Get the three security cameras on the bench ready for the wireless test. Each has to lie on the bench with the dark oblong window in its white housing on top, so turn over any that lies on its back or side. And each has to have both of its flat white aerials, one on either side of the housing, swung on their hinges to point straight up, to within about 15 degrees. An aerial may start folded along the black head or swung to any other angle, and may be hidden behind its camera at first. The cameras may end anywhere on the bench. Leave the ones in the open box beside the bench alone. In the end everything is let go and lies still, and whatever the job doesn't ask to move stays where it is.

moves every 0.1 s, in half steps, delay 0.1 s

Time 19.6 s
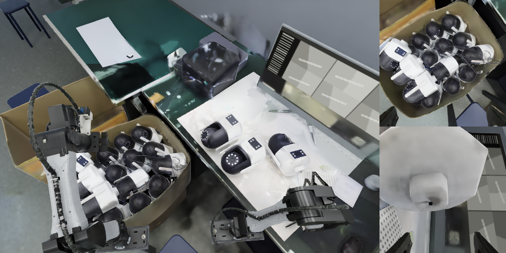C556 R619721338507505600503400505067 L408669351495588548600502508093

R502490500
R502492500
R502492500
R502496500
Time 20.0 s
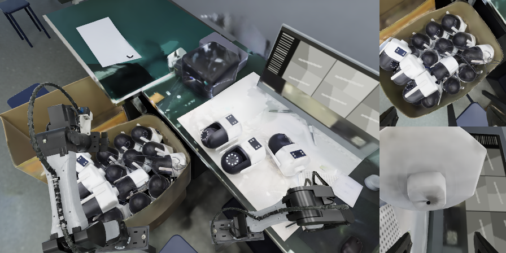C556 R619720338507505600501400505067 L408669351495588548600502508093

hold
hold
hold
R527494503499502506460
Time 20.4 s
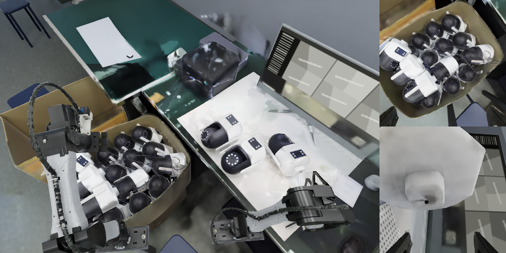C556 R620719338507505600500400505067 L408669351495588548600502508093

R552488506498502509460
R571482518494506522468
R573490530491508536488
R555504532490508543494
